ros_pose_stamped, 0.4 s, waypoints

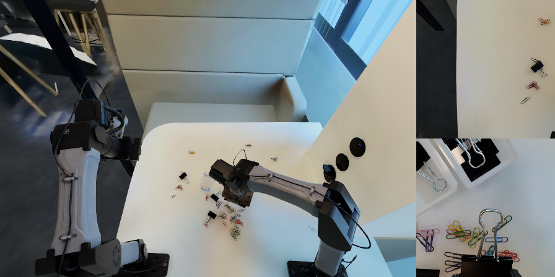R 221 -32 98, 13 -9 -99, -35 -93 4, 33. L 276 357 316, 47 0 -88, 2 -100 1, 92. Camera -87 72 846, 63 2 -78, 5 -100 1
right_pose: {position: {x: 0.2214, y: -0.0316, z: 0.0978}, orientation: {x: 0.981, y: -0.178, z: 0.071, w: 0.033}}
right_gripper: {position: 0.0332}
left_pose: {position: {x: 0.2759, y: 0.3566, z: 0.3157}, orientation: {x: 0.970, y: 0.013, z: 0.244, w: 0.003}}
left_gripper: {position: 0.0921}

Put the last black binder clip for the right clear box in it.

right_pose: {position: {x: 0.2750, y: -0.0534, z: 0.1336}, orientation: {x: 0.999, y: 0.033, z: 0.030, w: -0.004}}
right_gripper: {position: 0.0286}
left_pose: {position: {x: 0.2759, y: 0.3566, z: 0.3157}, orientation: {x: 0.970, y: 0.013, z: 0.245, w: 0.003}}
left_gripper: {position: 0.0922}
